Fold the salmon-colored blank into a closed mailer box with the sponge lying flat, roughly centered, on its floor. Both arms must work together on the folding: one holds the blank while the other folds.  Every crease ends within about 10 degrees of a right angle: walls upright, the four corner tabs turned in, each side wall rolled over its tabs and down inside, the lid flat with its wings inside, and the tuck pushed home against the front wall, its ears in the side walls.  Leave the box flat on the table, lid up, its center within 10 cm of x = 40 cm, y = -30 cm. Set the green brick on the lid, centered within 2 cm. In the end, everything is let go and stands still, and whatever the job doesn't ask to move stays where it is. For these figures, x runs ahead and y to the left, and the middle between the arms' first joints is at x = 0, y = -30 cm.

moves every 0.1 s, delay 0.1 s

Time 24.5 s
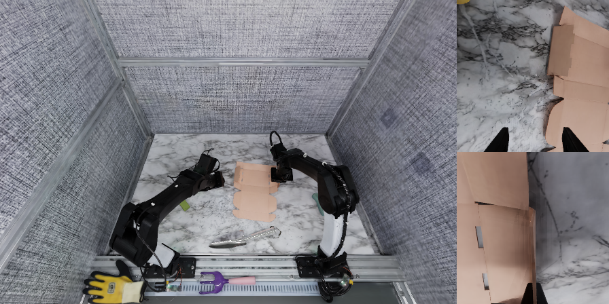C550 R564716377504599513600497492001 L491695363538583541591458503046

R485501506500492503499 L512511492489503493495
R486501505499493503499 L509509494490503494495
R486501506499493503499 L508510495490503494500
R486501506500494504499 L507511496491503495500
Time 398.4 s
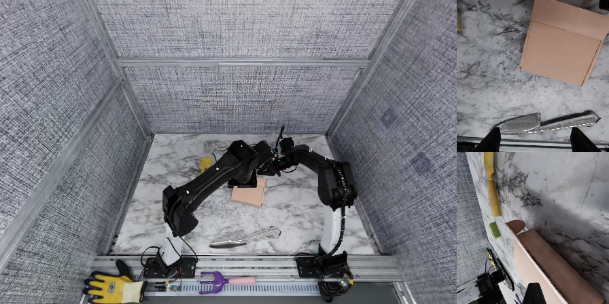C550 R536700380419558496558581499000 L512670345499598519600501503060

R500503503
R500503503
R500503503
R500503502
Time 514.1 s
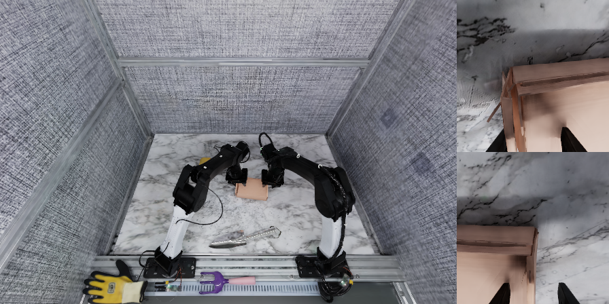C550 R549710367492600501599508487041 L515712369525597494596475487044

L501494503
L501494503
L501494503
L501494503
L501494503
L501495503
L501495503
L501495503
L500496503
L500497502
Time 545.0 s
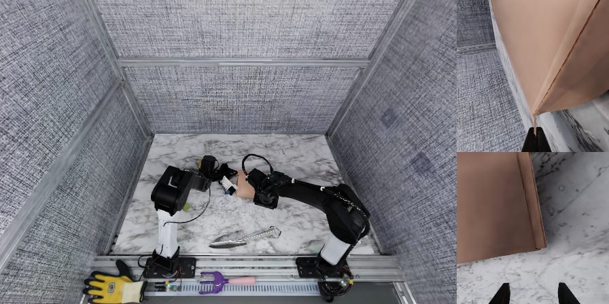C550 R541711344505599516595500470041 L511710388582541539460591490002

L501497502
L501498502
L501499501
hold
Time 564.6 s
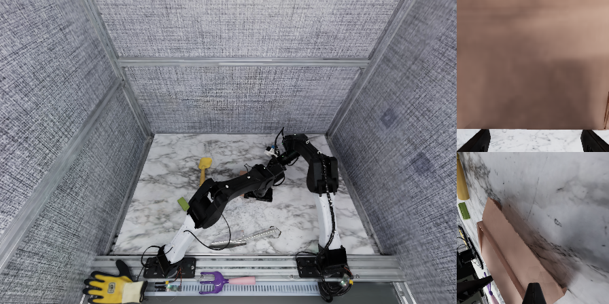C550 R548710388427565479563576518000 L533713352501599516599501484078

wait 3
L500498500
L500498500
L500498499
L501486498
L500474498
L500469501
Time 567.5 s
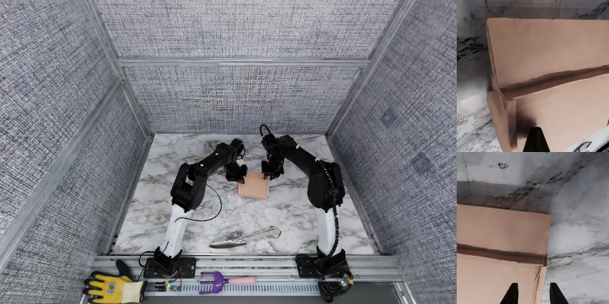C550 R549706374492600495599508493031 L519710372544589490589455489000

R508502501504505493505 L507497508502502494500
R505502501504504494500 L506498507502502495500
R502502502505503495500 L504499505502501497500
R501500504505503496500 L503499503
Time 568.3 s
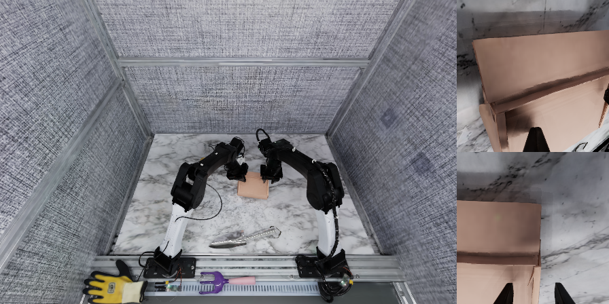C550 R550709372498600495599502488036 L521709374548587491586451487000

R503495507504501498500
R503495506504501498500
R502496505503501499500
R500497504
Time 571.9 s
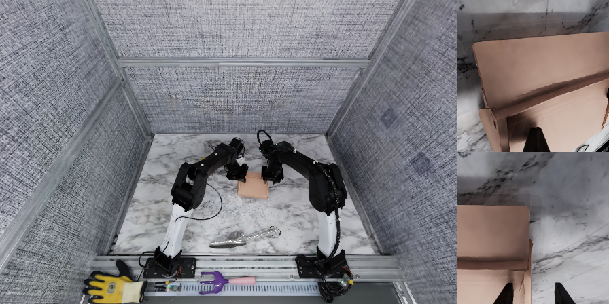C550 R551710372500600499599500487036 L521711374549587491586451487000

L499502500
L499502500
L499502499
L499502499
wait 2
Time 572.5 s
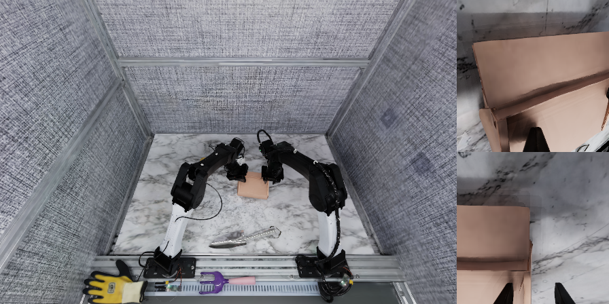C550 R552710372500600499599500487036 L521711374549587491586451487000

hold
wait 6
R501500499 L499502500
R502500499
R503500499
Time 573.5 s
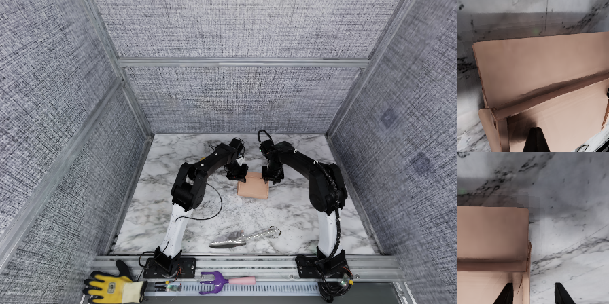C550 R552710372500600499599500488036 L521711374549587491586450487000

R503499500
R504499500
R503499500
R504499500
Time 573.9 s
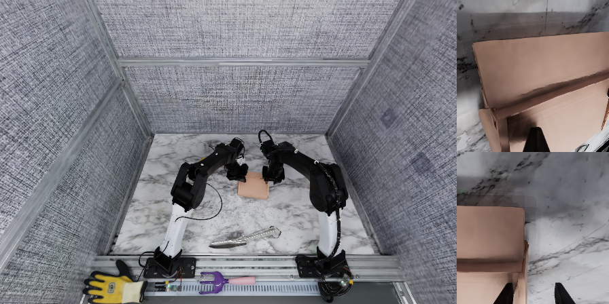C550 R553710371500600499599500487036 L521711374549587491586450487000

R503499500
R503499500
R502499500
hold
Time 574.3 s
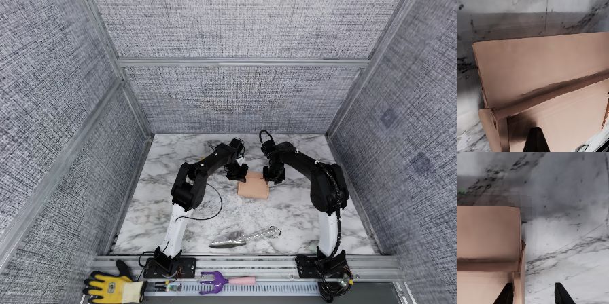C550 R553710371499600499599500488036 L521711374549587491586450487000

hold
hold
hold
R502499500
R502499500
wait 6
R500500500
R498500500
R497500501
R495500501
R494500501
R493500502
R495500502
R495500502
R495500502
R495500502
R495500502
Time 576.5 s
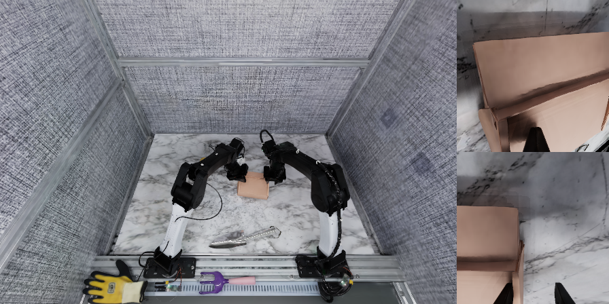C550 R554710371499600499599501487036 L521711374549587491586450487000

R495501502
R497503500
R499505499
R501506499
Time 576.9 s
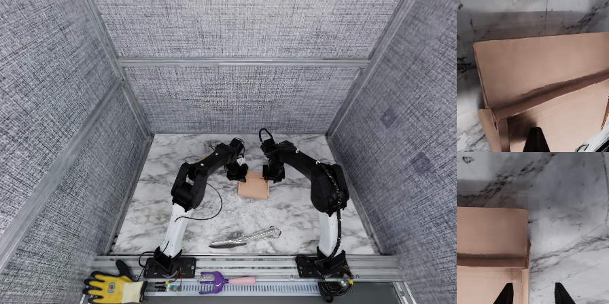C550 R552709372499600500599501487036 L521711374549587491586450487000

R501506499
R501505500
R501502500
hold
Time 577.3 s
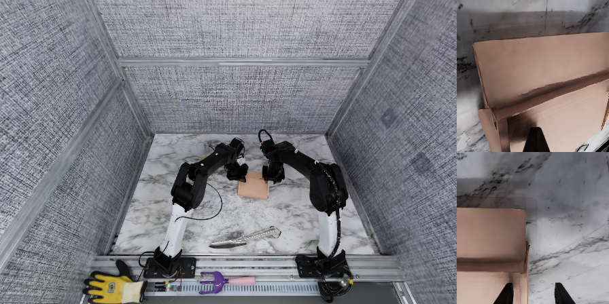C550 R552710372500600499599500487036 L521711374549587491586450487000

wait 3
R502500500
R502501500
R503501500
R503501500
R504501499
R504501499
R504501498
R505501498
R506501498
R507501498
R507500498
R506500498
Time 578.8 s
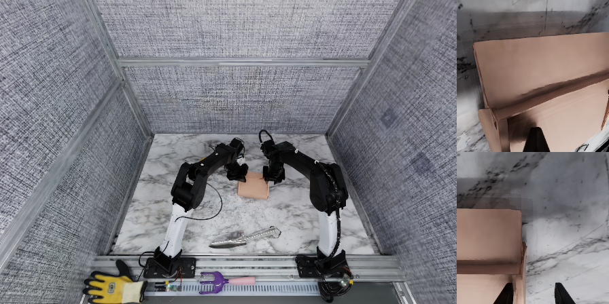C550 R553711372500600498599500487036 L521711374549587491586450487000

R505499498
R505499498
R505499498
R505499498
R505499498
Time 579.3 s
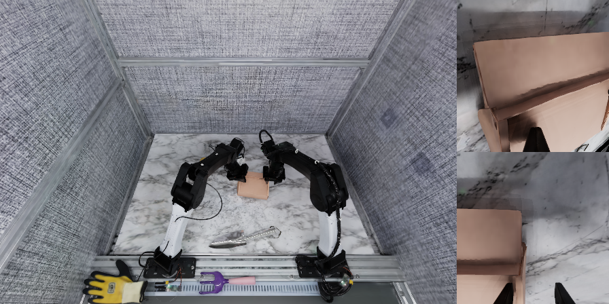C550 R554711372500600499599500487036 L521711374549587490586450487000

R504499498
R502499499
hold
hold
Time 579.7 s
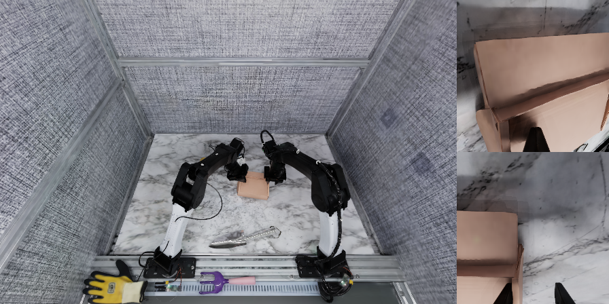C550 R554711371499600499599501488036 L522711374549586490585450487000

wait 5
R498498500
R497498501
R495498502
R493497502
R491497503 L499499501
R491497504 L499498501
R492497504 L499498501
R492498505 L500498501
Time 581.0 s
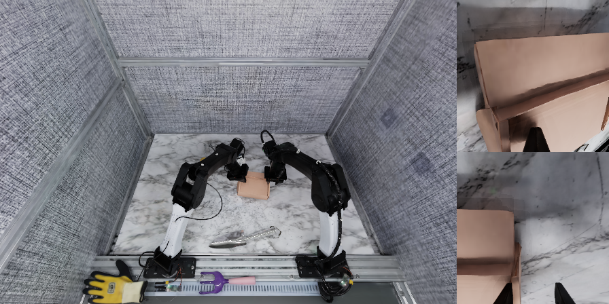C550 R555710371500600498599500487036 L522711374549587490586450487000

R492498504 L500498501
R492498505 L500498501
R492498505 L500498501
R492500504 L500498501
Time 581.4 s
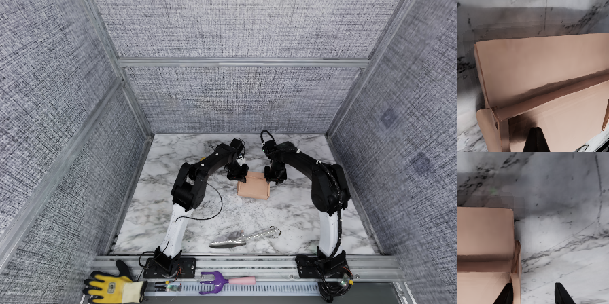C550 R554709371500600499599500487036 L521711374548587491586451487000

R494502503 L500498500
R497504501 L500498500
R499505501 L500498500
R499505500 L500498500
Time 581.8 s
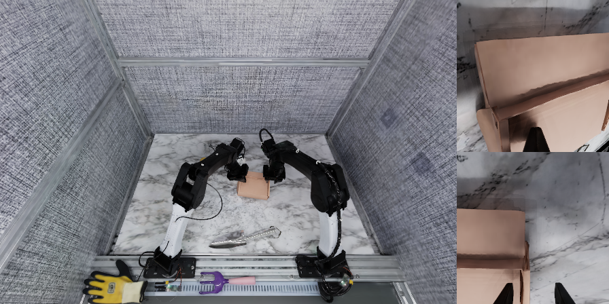C550 R553709372500600500599500487036 L521711374548587491586451487000

R500503500 L500498500
hold
hold
hold
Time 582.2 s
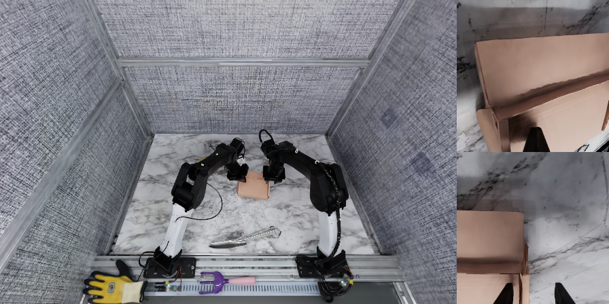C550 R553710372500600499599500487036 L521711374548587491586451487000

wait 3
R499494500 L500498500
R499489499 L500498500
R502487497500500504500 L500498500
R505487494501500507500 L500498500
R509489490501500514486 L500498500
R511489489503500520486 L500498500
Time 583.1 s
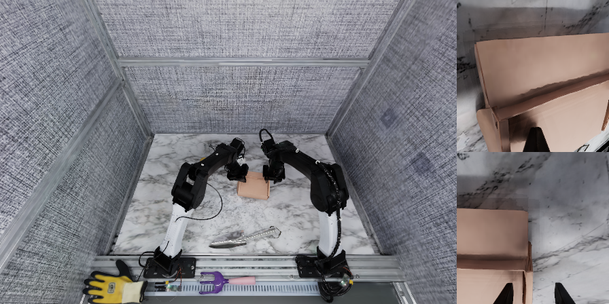C550 R554710370496600497599504486030 L521711374548587491586451487000

R509489492506500524478 L500498500
R504491494507499526485 L500498500
R494496497508498527485
R488498500508497526493
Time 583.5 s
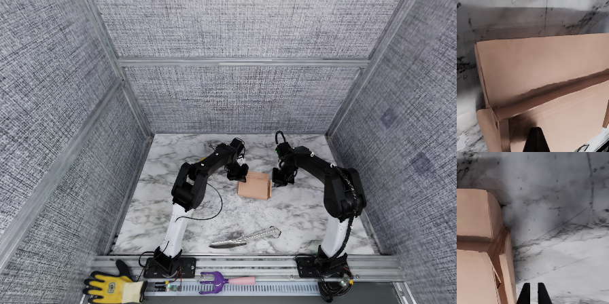C550 R559710366476597499595524482000 L521711374548587491586451487000

R486496503508497522500
R485494504508497518500
R486492505508498515500
R488493503508498513500
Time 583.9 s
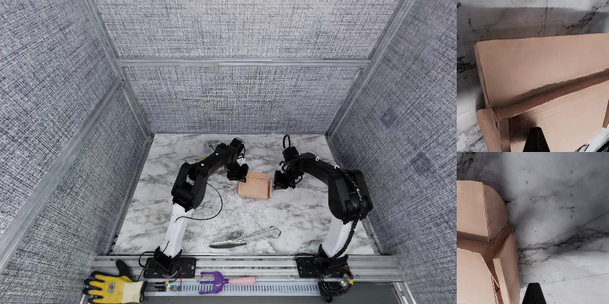C550 R557713366461592502590539483000 L521711374548587491586451487000

R490494503507498512500
R492493503506499510500
R493491504506499508500
R495489503505499506500
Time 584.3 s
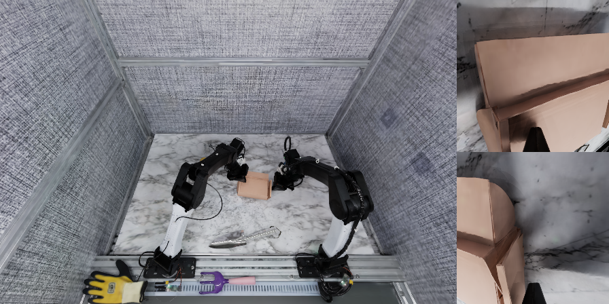C550 R555715366454589504587546484000 L521711374548587491586451487000

R496489502505499505500
R497489501504499504500
R497490500504499504500
R498491501503499503500
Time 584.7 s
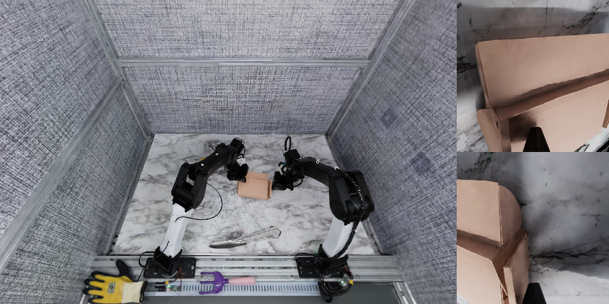C550 R554714366452588506586548485000 L521711374548587491586451487000

R499494501502499502500
R500498500
hold
hold
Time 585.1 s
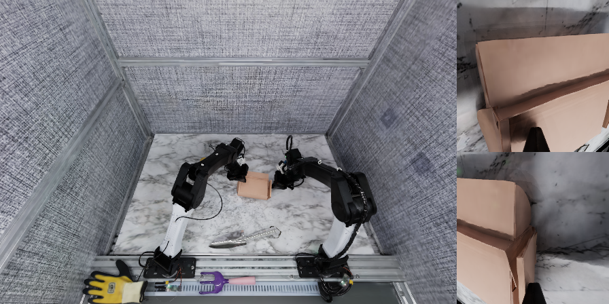C550 R554712366450587507586550486000 L521711374548587491586451487000

hold
L499492500
L498484500
L494482501
L492479503
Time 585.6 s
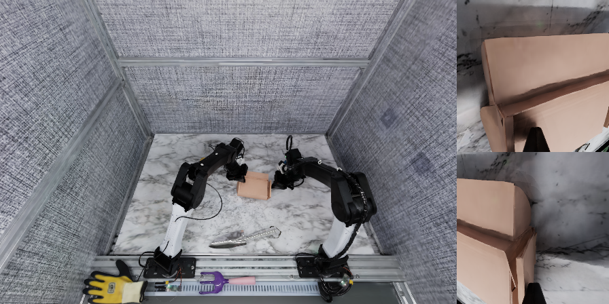C550 R554712366450587507586550487000 L519711373546588489588453489000

L488481505502502497500
L484482507504503496500
L484486507505503495500
L485492506505503494500
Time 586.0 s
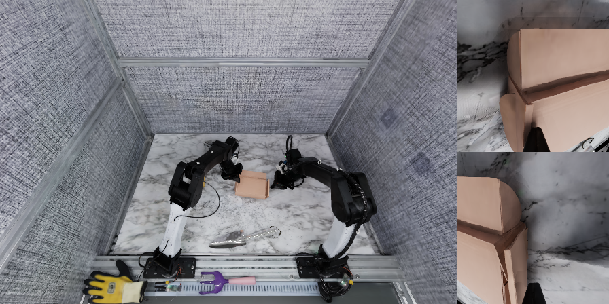C550 R554712366450587507586550487000 L511710374544589488589455492000

L494502504505504494500
L502510504505505494500
L510506505506505494500
L513506508506505493500
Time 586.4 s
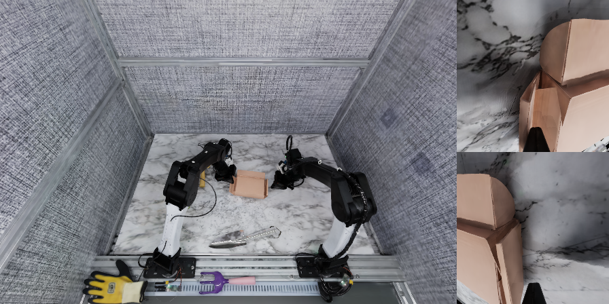C550 R554712366450587507586550487000 L505714373543589487589456492000

L514507509506504493500
L513509508506504493500
L513511507504503494500
L512509507504503494500
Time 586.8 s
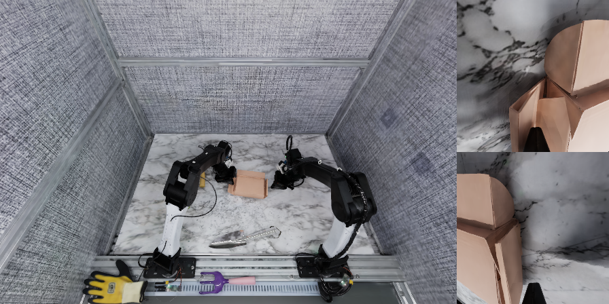C550 R554712366450587507586550487000 L506717374544589489589455491000

L514506507504503494500
L516506505503503495500
L518505504502503495500
L519505504502503495500
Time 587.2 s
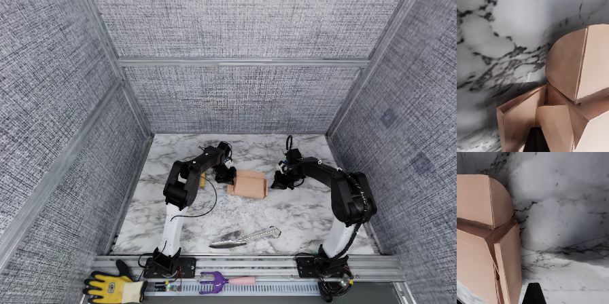C550 R554712366450587507586550487000 L506718374545589490588454490000

L521506503502503495500
L522506503502502495500
L521506503502502495500
L520505503501503495500
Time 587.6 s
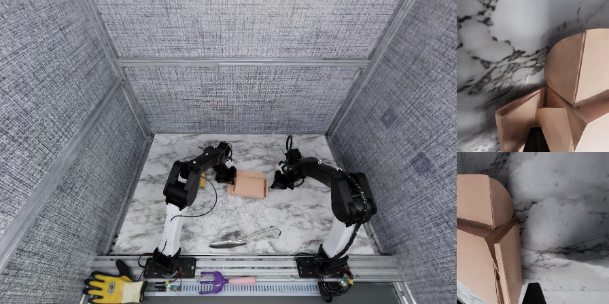C550 R554712366450587507586550487000 L507718375545589491588454490000

L518506502501503496500
L518505502501503496500
L517505502501503496500
L518505502501503496500
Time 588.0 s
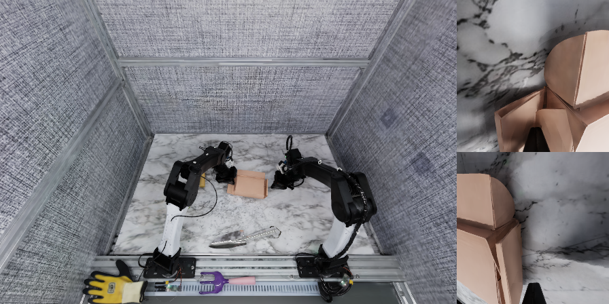C550 R554712366450587507586550487000 L507718375545589491588454489000

L516504502501503496500
L512502501501502496500
L506501501
L503501500
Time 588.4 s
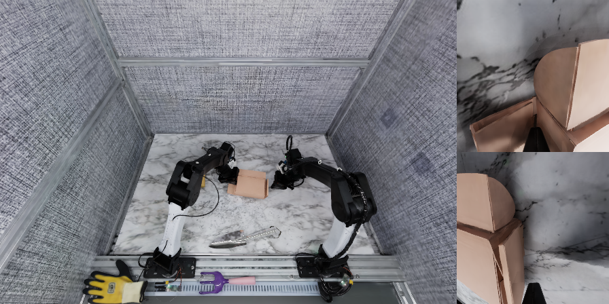C550 R554712366450587507586550487000 L511719375548587491586451487000

L502501499
hold
hold
L499501498
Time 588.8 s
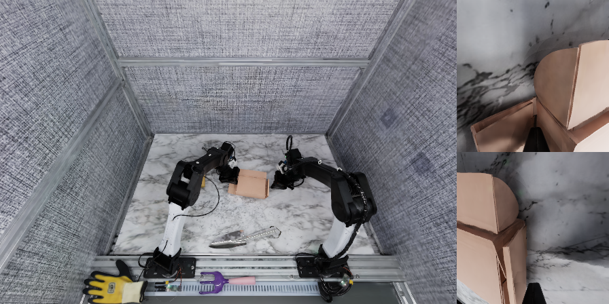C550 R554712366450587507586550487000 L512719376549587491586450487000

L499501498
L498501498
L498501498
L498501498
L498501498
R507493506500499504500 L497498498
R515486512501498508500 L496495498
R513481519502497513500 L495493498
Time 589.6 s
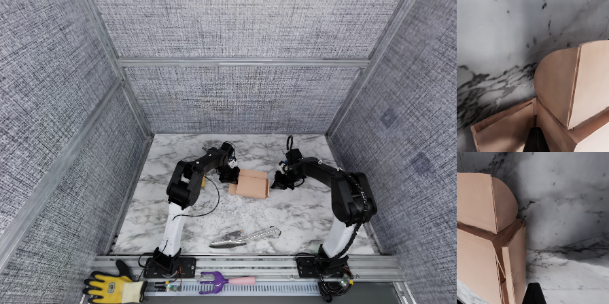C550 R557711367450586507585551485000 L512719376549587491585450487000

R505480525503494518500 L494490499
R491487523502492520519 L494490499
R484496520500491521519 L495490499
R480498518499491521534 L492484499
